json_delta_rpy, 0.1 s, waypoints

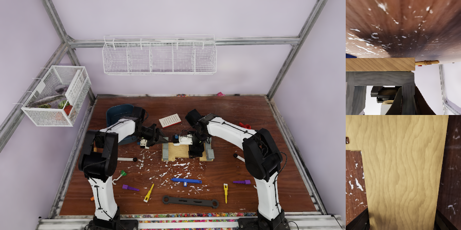R 337 -31 44, 0 26 -97, 100 -1 -1, 77. L 369 95 81, 1 -81 -59, 100 0 0, 14. Camera -121 63 886, 63 -1 -78, -1 -100 0

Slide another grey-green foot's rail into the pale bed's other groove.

{"right": {"position": {"x": 0.1, "y": 0.1, "z": 2.1}, "rotation": {"roll": 0.1, "pitch": -0.5, "yaw": -0.3}, "grip": 0.71}, "left": {"position": {"x": 0.1, "y": 0.0, "z": 0.2}, "rotation": {"roll": -0.2, "pitch": 0.3, "yaw": -0.2}, "grip": 0.31}}
